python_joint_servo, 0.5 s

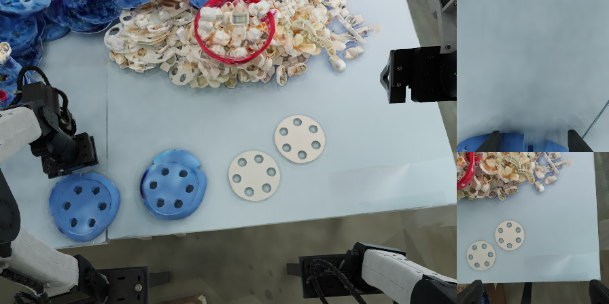R joints -13 78 99 -84 -7 -11, 278 -303 353, 46 2 -89, 0 -100 -2, 94. L joints 11 107 54 -41 0 -3, 272 313 18, -6 -1 -100, 25 -97 0, 61. Camera 34 -17 829, 29 -1 -96, -6 -100 -1
right.servo_j([-0.228, 1.364, 1.730, -1.473, -0.123, -0.196])
right.gripper.move(0.094)
left.servo_j([0.193, 1.863, 0.940, -0.707, 0.002, -0.055])
left.gripper.move(0.061)

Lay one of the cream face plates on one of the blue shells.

left.servo_j([0.169, 1.710, 1.122, -1.008, 0.080, 0.090])
left.gripper.move(0.062)
